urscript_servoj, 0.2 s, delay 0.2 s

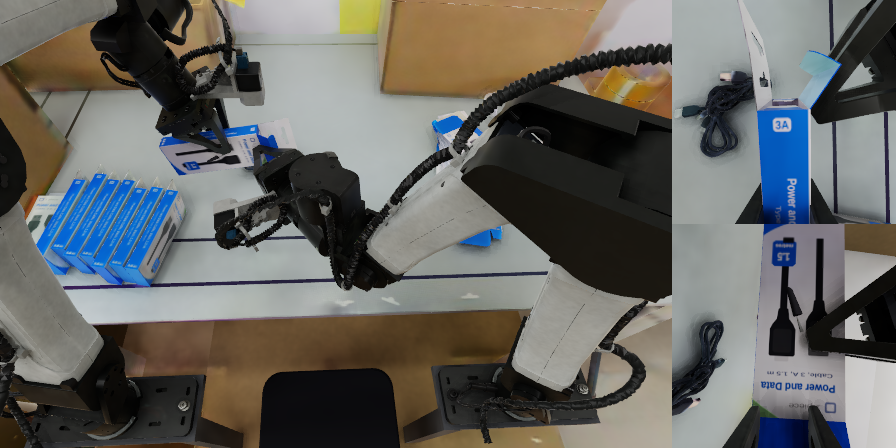R joints 55 104 37 59 21 -94, 316 77 138, 83 55 -15, 5 18 98, 32. L joints -9 107 95 -75 25 80, 342 137 154, -3 -42 -91, -100 0 3, 22. Camera -75 -8 554, 55 -4 -83, -4 -100 2
servoj([0.9547, 1.8184, 0.6387, 1.0231, 0.3673, -1.6364]) # right
rq_move(169) # right
servoj([-0.1619, 1.8673, 1.6531, -1.3156, 0.4354, 1.3915]) # left
rq_move(196) # left

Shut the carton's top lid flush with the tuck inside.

servoj([0.9503, 1.7735, 0.6081, 1.0300, 0.3813, -1.6352]) # right
rq_move(172) # right
servoj([-0.1607, 1.8734, 1.6612, -1.3283, 0.4372, 1.3995]) # left
rq_move(203) # left
